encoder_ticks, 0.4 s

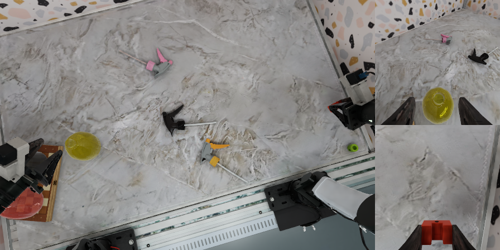R joints -55 80 48 -46 -26 -63, 211 -473 79, 48 11 -87, 20 -98 -2, 36. L joints 32 73 48 -42 60 63, 291 311 187, 62 -64 -44, -71 -70 1, 53. Camera 155 0 764, 17 -4 -98, -27 -96 0
1424,2958,2593,1522,1748,1326,36,2414,2879,2595,1572,2736,2763,53

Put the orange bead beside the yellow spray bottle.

1536,2835,2531,1519,1767,1429,29,2414,2879,2595,1572,2736,2763,53
